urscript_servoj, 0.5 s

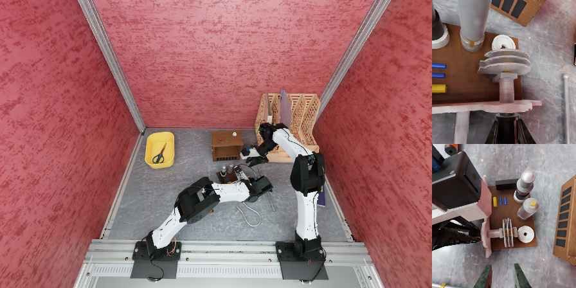R joints 14 128 113 -80 -34 -98, 382 -117 117, -20 52 -83, 94 34 -1, 22. L joints -64 129 91 -28 -38 -85, 314 -99 35, 69 -2 -72, 35 -87 36, 19. Camera -119 63 891, 63 -1 -77, 0 -100 1
servoj([0.2394, 2.2304, 1.9677, -1.3937, -0.5924, -1.7047]) # right
rq_move(195) # right
servoj([-1.1086, 2.2556, 1.5878, -0.4803, -0.6666, -1.4851]) # left
rq_move(202) # left

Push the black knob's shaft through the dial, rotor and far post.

servoj([0.2394, 2.2304, 1.9677, -1.3975, -0.5925, -1.7047]) # right
rq_move(197) # right
servoj([-1.1070, 2.2541, 1.5855, -0.4616, -0.6468, -1.4824]) # left
rq_move(237) # left
